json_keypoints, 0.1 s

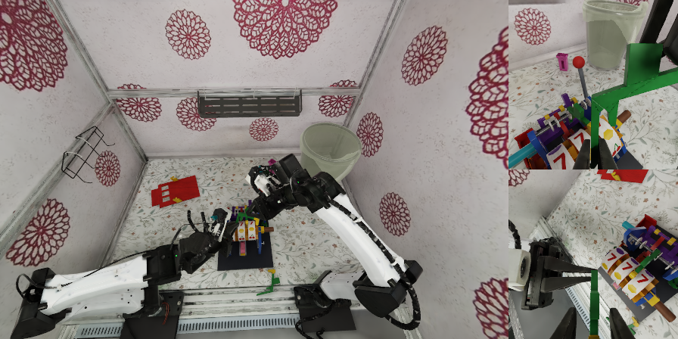R 190 -59 336, 10 69 -71, 66 -59 -48, 30. L 179 4 262, 70 -63 -32, -65 -76 7, 6. Camera -116 -46 884, 65 -3 -76, -4 -100 0
{"right": {"points": [177.9, -142.1, 421.6, 173.3, -44.4, 347.7, 206.2, -73.7, 323.9]}, "left": {"points": [94.2, 80.1, 299.9, 170.5, -5.6, 262.6, 187.1, 13.7, 260.9]}}

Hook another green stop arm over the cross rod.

{"right": {"points": [181.1, -133.9, 411.4, 179.0, -35.5, 338.5, 210.8, -64.7, 314.8]}, "left": {"points": [94.1, 80.4, 298.2, 172.3, -2.9, 260.2, 185.3, 12.3, 258.9]}}
